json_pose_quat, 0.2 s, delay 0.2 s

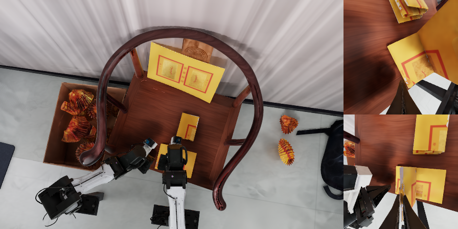R 254 -160 119, 33 22 -92, -4 -97 -25, 8. L 240 -88 39, 22 -56 -80, -51 -76 40, 0. Camera 175 -186 1374, 21 3 -98, 14 -99 0
{"right": {"position": [0.254, -0.160, 0.119], "rotation": [0.121, -0.978, 0.042, -0.166], "gripper": 0.008}, "left": {"position": [0.240, -0.088, 0.039], "rotation": [0.260, 0.921, -0.225, 0.183], "gripper": 0.000}}

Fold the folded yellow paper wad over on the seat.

{"right": {"position": [0.261, -0.157, 0.107], "rotation": [0.059, -0.983, 0.039, -0.167], "gripper": 0.000}, "left": {"position": [0.241, -0.055, 0.120], "rotation": [0.235, 0.919, -0.229, 0.218]}}
